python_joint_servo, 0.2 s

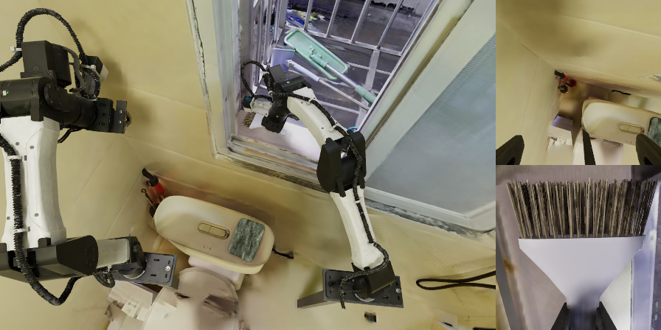R joints 29 149 139 -65 -4 -43, 483 -31 33, 19 18 -97, 94 -32 12, 20. L joints 13 76 98 -83 7 12, 276 351 308, 50 -2 -87, -2 -100 1, 94. Camera -102 3 869, 46 3 -89, 9 -100 1
right.servo_j([0.505, 2.594, 2.421, -1.141, -0.070, -0.743])
right.gripper.move(0.020)
left.servo_j([0.220, 1.331, 1.715, -1.447, 0.123, 0.203])
left.gripper.move(0.094)

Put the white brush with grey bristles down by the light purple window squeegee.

right.servo_j([0.513, 2.644, 2.446, -1.147, -0.069, -0.736])
right.gripper.move(0.000)
